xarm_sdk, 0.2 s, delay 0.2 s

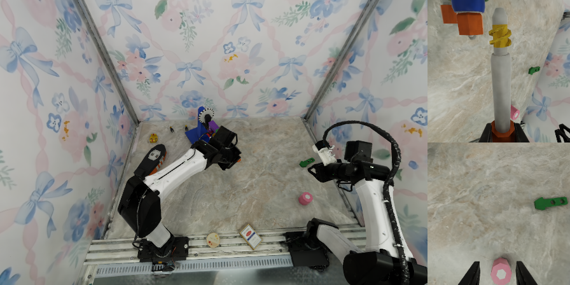R 229 -327 216, 55 14 -82, 25 -97 0, 33. L 297 -11 211, 33 -58 -75, 38 -64 67, 18. Camera -123 113 859, 62 -3 -78, -5 -100 1
right.set_servo_cartesian([228.5, -326.7, 215.7, 179.9, -34.9, 14.8])
right.set_gripper_position(300)
left.set_servo_cartesian([296.6, -11.4, 211.1, 138.2, 0.1, 30.2])
left.set_gripper_position(165)

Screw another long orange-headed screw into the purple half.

right.set_servo_cartesian([228.5, -326.6, 215.8, 179.9, -34.9, 14.7])
right.set_gripper_position(307)
left.set_servo_cartesian([303.2, -17.3, 224.4, 135.2, -0.5, 29.6])
left.set_gripper_position(0)
